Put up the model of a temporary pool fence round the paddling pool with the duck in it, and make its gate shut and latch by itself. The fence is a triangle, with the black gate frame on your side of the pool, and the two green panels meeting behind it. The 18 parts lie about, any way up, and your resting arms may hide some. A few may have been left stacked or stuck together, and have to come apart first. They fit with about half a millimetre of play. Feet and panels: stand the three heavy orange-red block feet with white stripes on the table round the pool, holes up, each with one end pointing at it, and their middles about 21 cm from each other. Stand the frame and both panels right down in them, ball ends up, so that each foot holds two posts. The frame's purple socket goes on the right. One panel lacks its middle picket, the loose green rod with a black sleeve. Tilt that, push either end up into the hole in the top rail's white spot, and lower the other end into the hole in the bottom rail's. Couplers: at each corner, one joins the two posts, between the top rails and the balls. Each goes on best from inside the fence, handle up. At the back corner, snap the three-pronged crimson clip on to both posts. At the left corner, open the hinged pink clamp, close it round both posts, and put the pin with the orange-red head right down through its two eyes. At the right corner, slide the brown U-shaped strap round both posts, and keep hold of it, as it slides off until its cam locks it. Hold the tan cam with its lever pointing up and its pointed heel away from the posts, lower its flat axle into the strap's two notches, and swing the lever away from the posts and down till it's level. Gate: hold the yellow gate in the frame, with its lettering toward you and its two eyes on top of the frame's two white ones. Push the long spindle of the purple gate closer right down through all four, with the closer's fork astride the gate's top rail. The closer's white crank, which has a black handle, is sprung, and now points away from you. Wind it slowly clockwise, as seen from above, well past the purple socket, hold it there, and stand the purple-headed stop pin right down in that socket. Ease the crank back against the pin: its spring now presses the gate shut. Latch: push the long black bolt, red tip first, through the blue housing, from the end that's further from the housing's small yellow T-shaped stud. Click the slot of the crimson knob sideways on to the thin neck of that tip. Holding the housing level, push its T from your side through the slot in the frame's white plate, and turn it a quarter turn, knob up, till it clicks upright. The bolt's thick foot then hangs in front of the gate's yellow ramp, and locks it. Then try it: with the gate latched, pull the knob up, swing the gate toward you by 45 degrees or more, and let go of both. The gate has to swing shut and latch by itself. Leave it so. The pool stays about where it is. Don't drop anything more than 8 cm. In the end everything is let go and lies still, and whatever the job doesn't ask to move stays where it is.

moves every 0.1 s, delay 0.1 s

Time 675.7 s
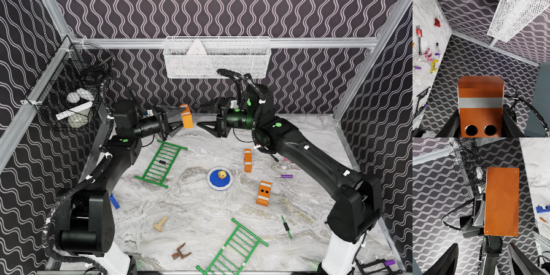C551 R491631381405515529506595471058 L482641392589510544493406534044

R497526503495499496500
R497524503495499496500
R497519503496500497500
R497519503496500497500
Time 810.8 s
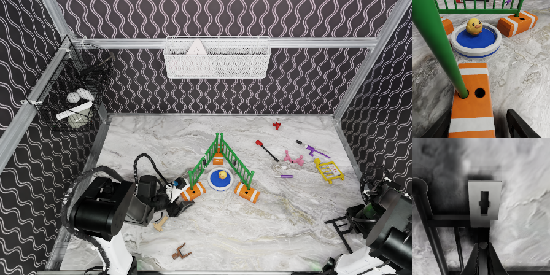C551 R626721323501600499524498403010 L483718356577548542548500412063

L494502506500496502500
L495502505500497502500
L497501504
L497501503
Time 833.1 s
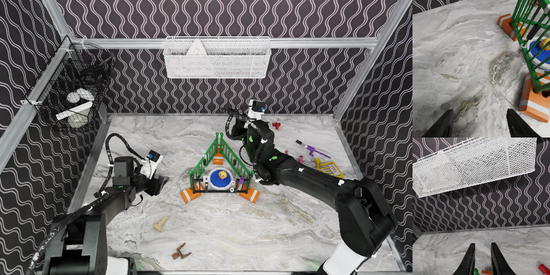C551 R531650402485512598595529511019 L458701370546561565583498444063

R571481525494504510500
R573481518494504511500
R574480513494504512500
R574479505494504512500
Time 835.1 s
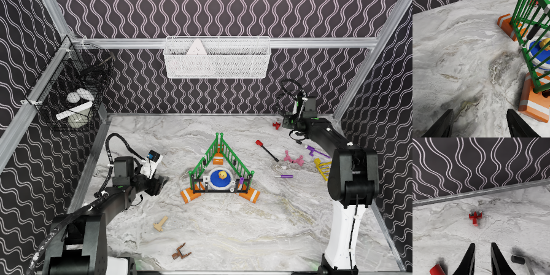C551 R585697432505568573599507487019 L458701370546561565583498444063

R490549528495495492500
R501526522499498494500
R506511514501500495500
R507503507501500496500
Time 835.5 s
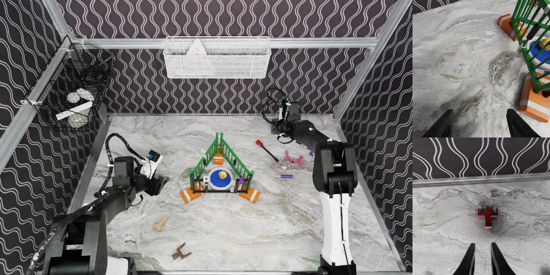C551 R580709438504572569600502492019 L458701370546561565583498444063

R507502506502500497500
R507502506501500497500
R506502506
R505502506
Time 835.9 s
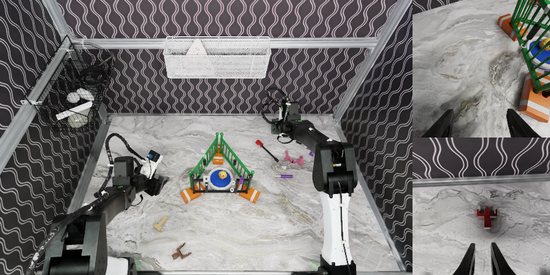C551 R581708438505571570600500492019 L458701370546561565583498444063

R503505503
R502506501
R502505501
R501501501
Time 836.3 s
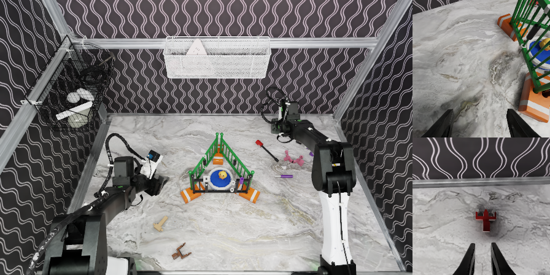C551 R581709439506572570600499493019 L458701370546561565583498444063

R501498501
R501497501
R500497501
R500497501
R500497501
R500497501
R499498501
R499498501
R500498501
R504506507500501501510
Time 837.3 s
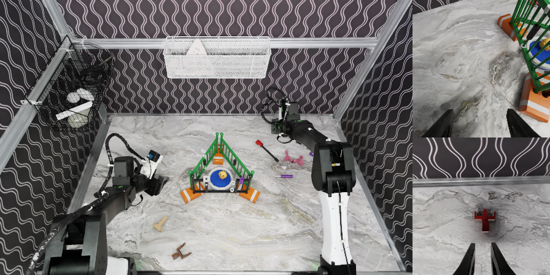C551 R581710439506571570600499493019 L458701370546561565583498444063

R508515513499501501510
R508522516498501501506
R506528512496501501500
R501528507496500501500
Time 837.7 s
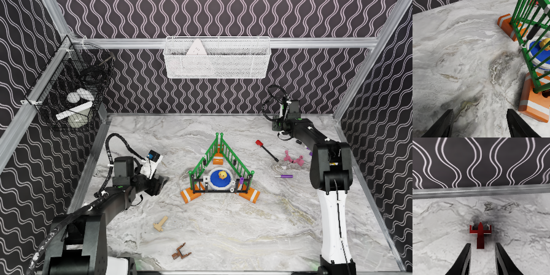C551 R585712445508569572600499490029 L458701370546561565583498444063

R498523507497499501500
R497516503497499501500
R497512500497499501500
R496510496496499501500
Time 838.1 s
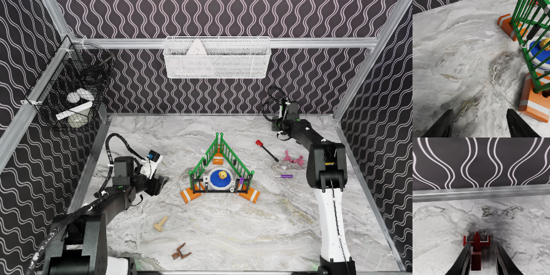C551 R585715448508569572599499490029 L458701370546561565583498444063

R497510495496499501500
R496511495496499501500
R496512494496499501500
R497511495496499500500
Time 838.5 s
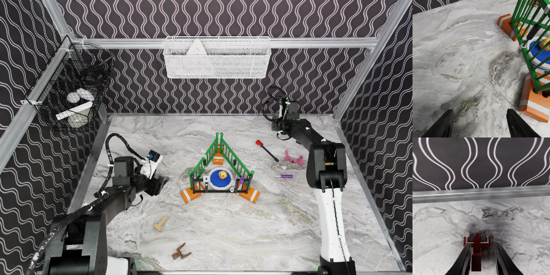C551 R585715448508569572599499490029 L458701370546561565583498444063

R498509496497499500500
R499507497
R499502499
hold
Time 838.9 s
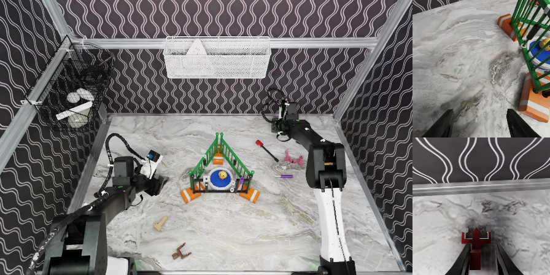C551 R585717447508571570600499490029 L458701370546561565583498444063

hold
R500499500500500500470
R500499500500500500470
R500499500500500500489
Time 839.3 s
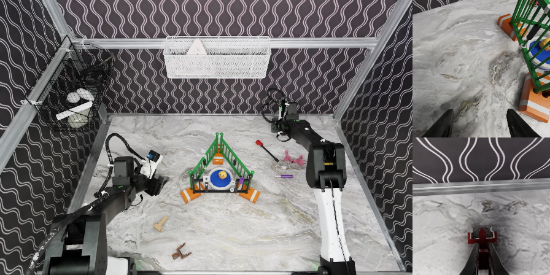C551 R585717447508571570600499490009 L458701370546561565583498444063

R500499500500500500491
R500499500500500500491
R500499500500500500491
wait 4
R501495494497500500491
R502491489494501499491
R507471495498503497491
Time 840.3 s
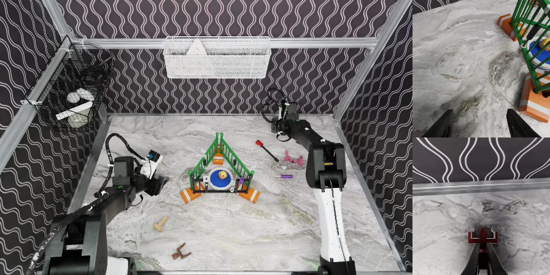C551 R585717447508572569600499490009 L458701370546561565583498444063

R512451503504505495491
R523425505511509493491
R532402506518512491491
R538386499521514490491
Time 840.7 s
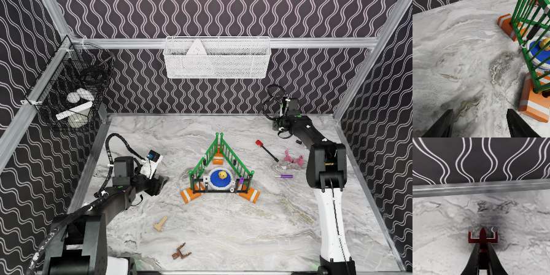C551 R588709446513572569599495486009 L458701370546561565583498444063

R544378494523516489491
R546385486523518489491
R546394481522518489491
R544402475520519490491
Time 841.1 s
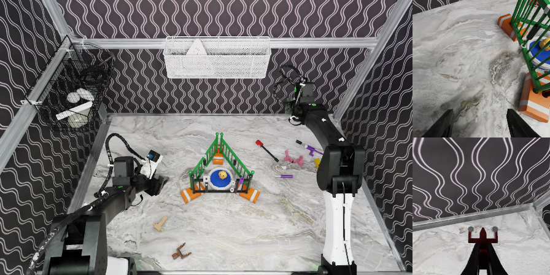C551 R598680445528557577596491473009 L458701370546561565583498444063

R543403471520519490491
R542401464521519491491
R541400458522520491491
R539402451522521492491
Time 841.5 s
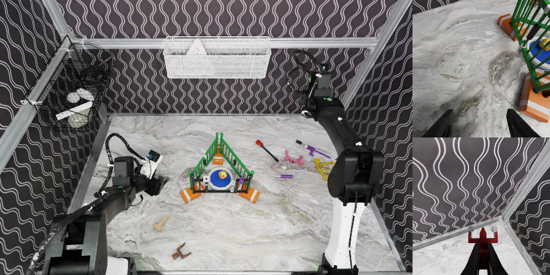C551 R609656436544542579589488457009 L458701370546561565583498444063

R538404446522522493491
R526417441520519497491
R515427439518516501491
R479455457512506505491
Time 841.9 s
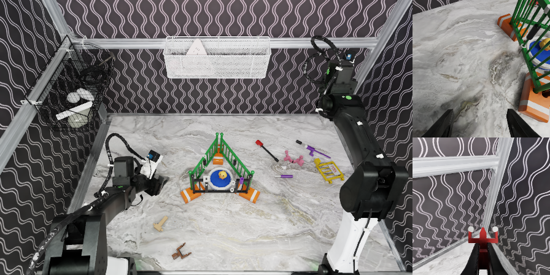C551 R618631422559527576580491441009 L458701370546561565583498444063

R449479477507497508491
R425512497499490509491
R419534507493487510491
R426544507490488509491
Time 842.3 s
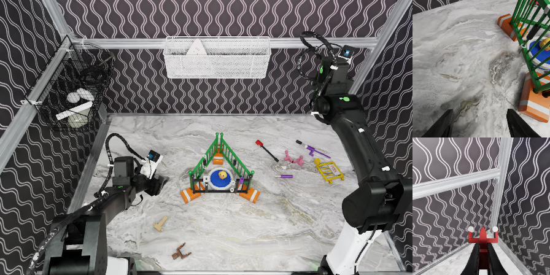C551 R598625416551526582585501447009 L458701370546561565583498444063

R430550508488489508491
R427549504488489508491
R424544499489488508491
R423539493489488508491
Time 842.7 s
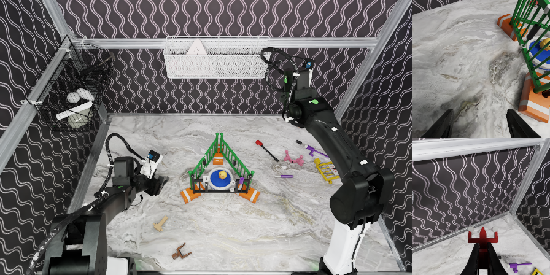C551 R574643419538542583591499459009 L458701370546561565583498444063

R425537489490489508491
R427537484489490507491
R427540480488490506491
R429541474487491505491
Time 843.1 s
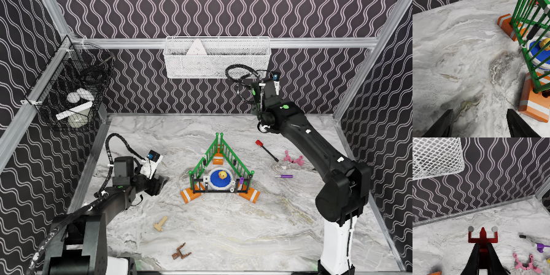C551 R549655415523554581596499473009 L458701370546561565583498444063

R430541470487491505491
R433539466488492504491
R435538464489492503491
R439528469493492504491
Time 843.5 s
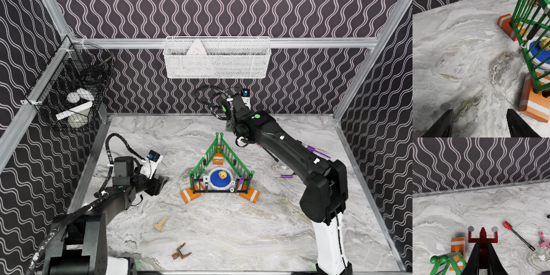C551 R525669405512566574599499485009 L458701370546561565583498444063

R442520476497493505491
R460518485499495504491
R475521492500498503491
R493525497499501500491
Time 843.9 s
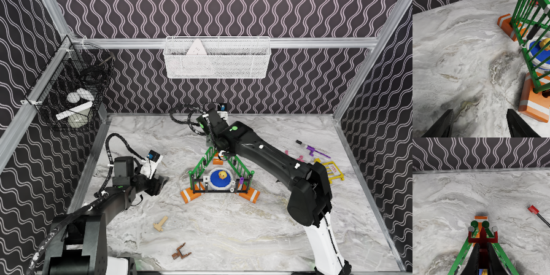C551 R511676398505569572600500493009 L458701370546561565583498444063

R503531499498502498491
R504524500498502498491
R503514501
R500505503
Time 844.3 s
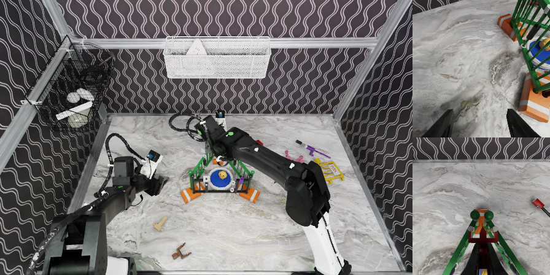C551 R511684397507572569600497493009 L458701370546561565583498444063

R500502502
R500502502
R501502502
R501501501
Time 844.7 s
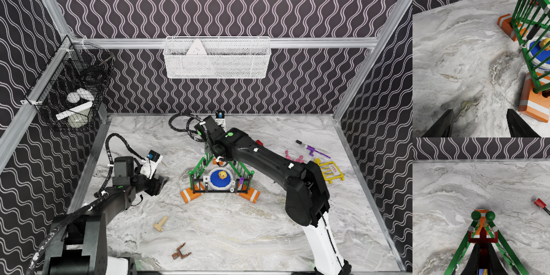C551 R511684397506572570600498493009 L458701370546561565583498444063

hold
hold
R502501500
R502501500
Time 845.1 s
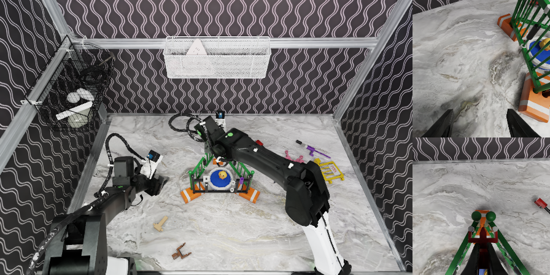C551 R510684397506571570600499492009 L458701370546561565583498444063

hold
R502499501
R501498501
hold
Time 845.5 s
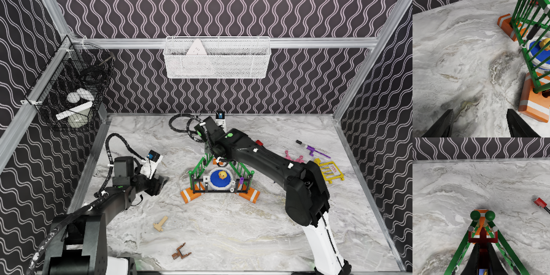C551 R511684397507571570600499492009 L458701370546561565583498444063

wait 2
R499501502
R499503504
R499503506
R498503508
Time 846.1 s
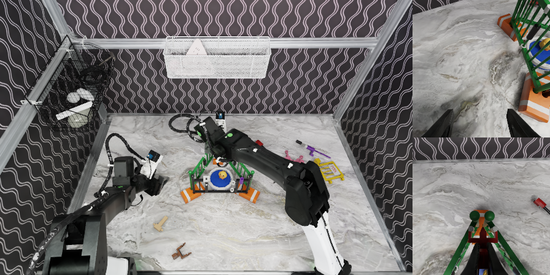C551 R511685397507571570600498492009 L458701370546561565583498444063

R499500510
R499497512
R499497511
R498497510
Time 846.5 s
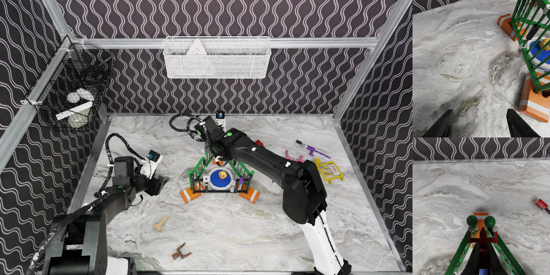C551 R511686400508571570600498491009 L458701370546561565583498444063

R499497512
R499497514502499502491
R499497514502500502491
R500497513502500503491
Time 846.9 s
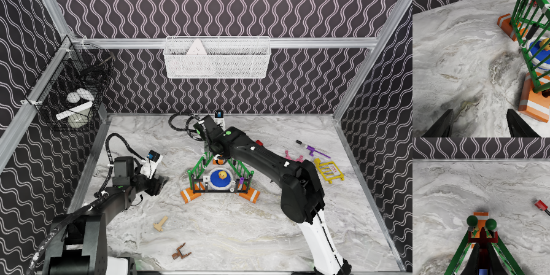C551 R511686400508572569600496492009 L458701370546561565583498444063

R500497513503500503491
R500497513503500503491
R500497513503500503491
R500497513503500503491
